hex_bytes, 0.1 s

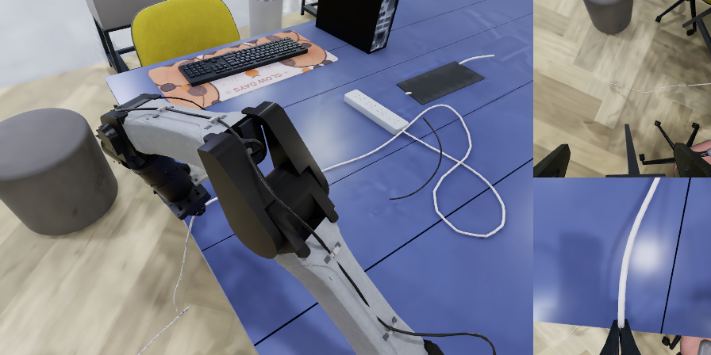R -132 516 389, 26 95 17, 64 -4 -77, 4. L -694 242 156, -10 88 47, 98 0 19, 92. Camera 565, 0 74 68, 100 0 0

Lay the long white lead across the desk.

7FE8018067F4800805FFF800800800800800800000
